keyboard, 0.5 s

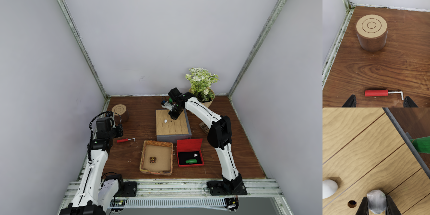R 78 736 546, -18 95 23, 58 -9 81, 23. L -281 671 414, -9 64 76, 99 0 12, 60. Camera 873, -1 76 65, 100 1 0

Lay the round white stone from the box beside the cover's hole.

R> r1 x15
